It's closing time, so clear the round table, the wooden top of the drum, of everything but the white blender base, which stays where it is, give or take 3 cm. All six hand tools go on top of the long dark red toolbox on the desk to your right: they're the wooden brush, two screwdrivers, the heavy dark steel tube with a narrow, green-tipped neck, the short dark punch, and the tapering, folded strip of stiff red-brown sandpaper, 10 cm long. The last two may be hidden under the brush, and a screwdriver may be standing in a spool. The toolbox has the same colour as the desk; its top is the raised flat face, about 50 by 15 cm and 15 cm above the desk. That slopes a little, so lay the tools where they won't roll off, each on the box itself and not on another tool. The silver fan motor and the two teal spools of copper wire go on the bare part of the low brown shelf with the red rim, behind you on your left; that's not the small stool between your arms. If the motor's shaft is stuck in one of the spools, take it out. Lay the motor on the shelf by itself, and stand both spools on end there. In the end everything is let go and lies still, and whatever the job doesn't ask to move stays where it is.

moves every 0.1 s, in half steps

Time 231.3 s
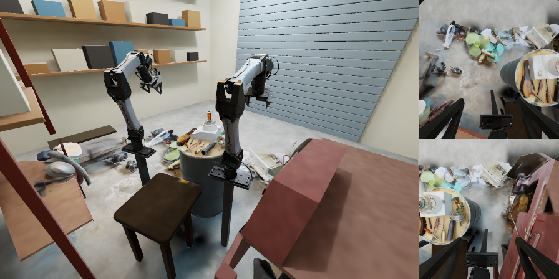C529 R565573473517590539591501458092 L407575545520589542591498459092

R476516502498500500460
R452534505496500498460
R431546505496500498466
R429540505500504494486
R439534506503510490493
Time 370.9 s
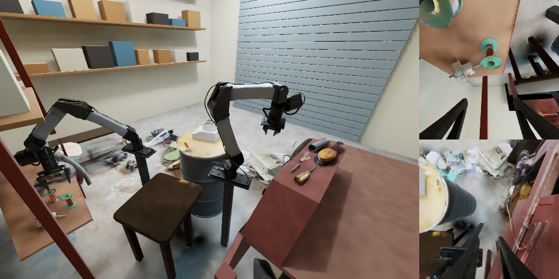C529 R577601446510591539593506463034 L310660410533587463577498564080

R466512560496494494515
R464512560497496492515
R466512558499496492508
R462512553499496492500
R460512551499496492500
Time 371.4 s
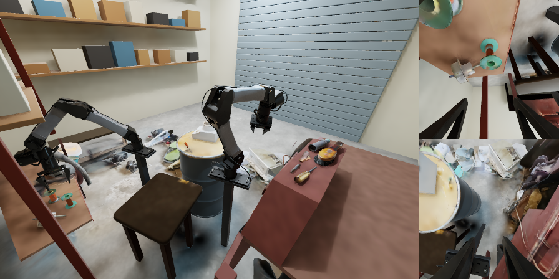C529 R565605459505592538597506475048 L310660410533587463577498564080

R458510549501496492500
R453510547501496490500
R451510545501498490500
R451510543503498490500
R451510539503498490500
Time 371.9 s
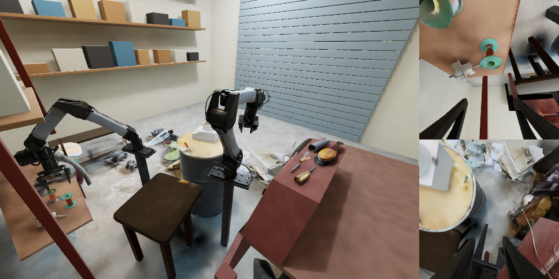C529 R551610468500593537599505486048 L310660410533587463577498564080

R449510537505498490500
R447506536505498490500
R445506534505498490500
R443506534507498492500
R444508532507498492500
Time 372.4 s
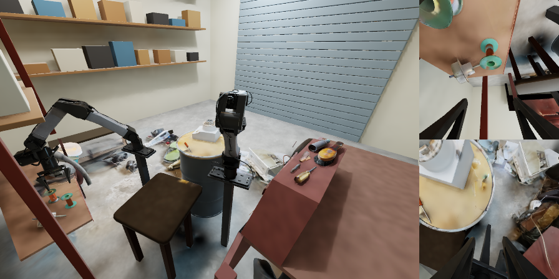C529 R535614473496594535600505498048 L310660410533587463577498564080

R444510532507498492500
R441510534507498492500
R441512536507498492500
R439514538507498492500
R439514540507498492500
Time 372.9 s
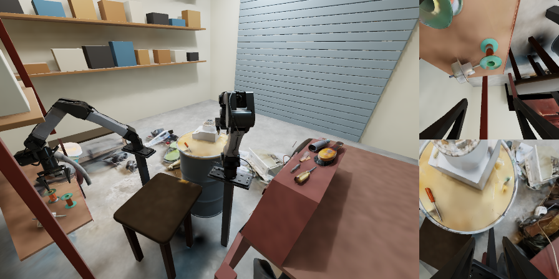C529 R518617477493594534599504509048 L310660410533587463577498564080

R439514540509498493500
R439514542508498495500
R435512544510496495500
R435508546510496495500
R431506547510494497500
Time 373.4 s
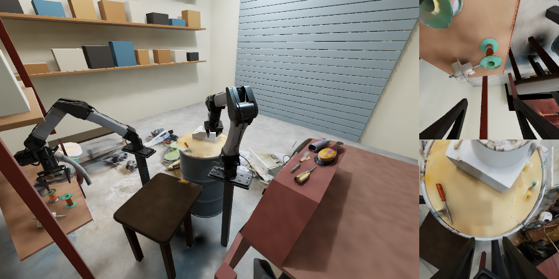C529 R503624479491595529598503519048 L310660410533587463577498564080

R426498553514494497500
R426492559516494499500
R419490563518494499500
R417492562516494499500
R418494558516492499500
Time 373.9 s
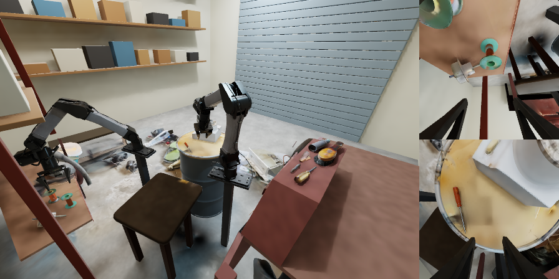C529 R489627483489595528596503528048 L310660410533587463577498564080

R418494556516492499500
R418494556516492501500
R420494555514492501500
R441490548514496501500
R451490545514498501500
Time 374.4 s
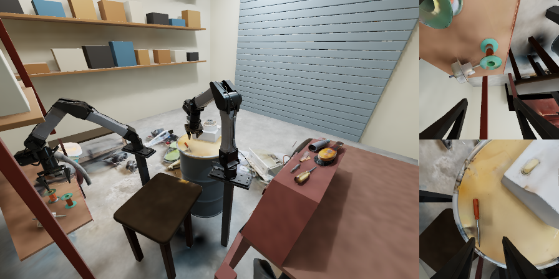C529 R474631488486595527593503537048 L310660410533587463577498564080

R455490541514498499500
R455490541512498499500
R457490537512498499500
R465488536512500501500
R470488534512500501500
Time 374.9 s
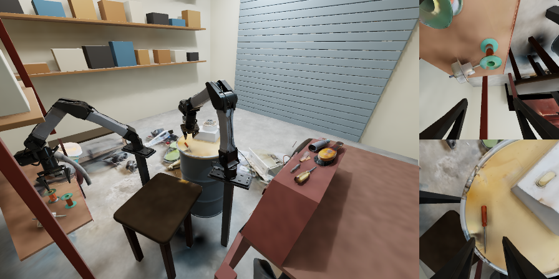C529 R467632491485595527591503541048 L310660410533587463577498564080

R472490532512500499500
R470490532512500499500
R470490532512500501500
R474490532512500501500
R480488531512502501500
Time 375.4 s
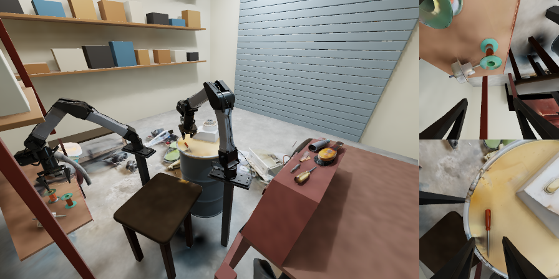C529 R464633492485595526591503542048 L310660410533587463577498564080

R482486529512502499500
R484484527512502499500
R486484527512502499500
R488486525512502499500
R490488525510502499500
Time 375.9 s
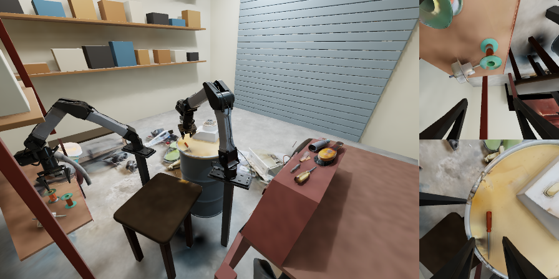C529 R463632493485595528590502543048 L310660410533587463577498564080

R490490521510502501500
R495494516506502500500
R497496508
R498498504
hold
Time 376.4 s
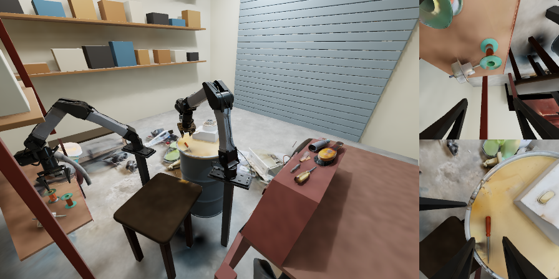C529 R462631495485594531591500542048 L310660410533587463577498564080

hold
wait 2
R498530500
R496560500
R496582498
R503594490
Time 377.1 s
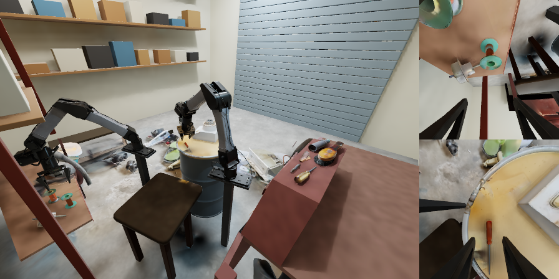C529 R461638496485594531591500542048 L310660410533587463577498564080

R503580490
R500562494
R500538496
R504522494
R507514492
